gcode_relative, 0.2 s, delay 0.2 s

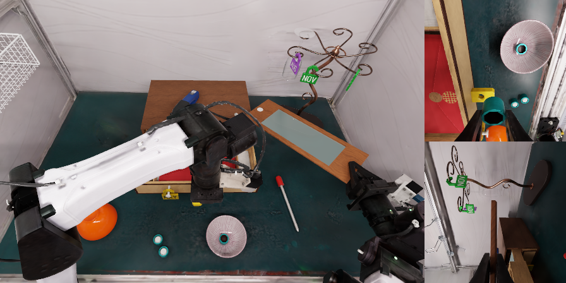R 266 -365 218, 99 8 -8, -7 -6 -100, 6. L 211 -10 180, 3 -4 -100, -100 1 -3, 25. Camera -20 -4 688, 61 -3 -79, 0 -100 3

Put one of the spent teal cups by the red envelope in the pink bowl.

T1 G91 G1 X0.0 Y0.0 Z0.0 A0.0 B0.0 C0.0 S0.0
T2 G91 G1 X-17.0 Y-17.6 Z-29.8 A1.3 B0.6 C-0.8 S13.8
